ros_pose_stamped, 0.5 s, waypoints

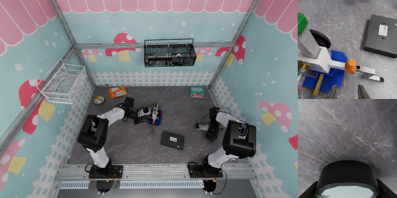R 221 -413 20, -13 -23 -97, 88 -48 0, 73. L 311 54 100, 0 -83 -56, -100 -1 2, 28. Camera -125 46 876, 63 -1 -78, -1 -100 0
right_pose: {position: {x: 0.2210, y: -0.4130, z: 0.0196}, orientation: {x: 0.854, y: 0.504, z: -0.113, w: 0.065}}
right_gripper: {position: 0.0726}
left_pose: {position: {x: 0.3109, y: 0.0536, z: 0.1000}, orientation: {x: 0.630, y: -0.620, z: 0.326, w: 0.335}}
left_gripper: {position: 0.0279}

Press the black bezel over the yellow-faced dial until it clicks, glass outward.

right_pose: {position: {x: 0.2450, y: -0.4038, z: 0.0548}, orientation: {x: 0.858, y: 0.505, z: -0.055, w: 0.075}}
right_gripper: {position: 0.0600}
left_pose: {position: {x: 0.3115, y: 0.0536, z: 0.0998}, orientation: {x: 0.633, y: -0.618, z: 0.328, w: 0.333}}
left_gripper: {position: 0.0284}
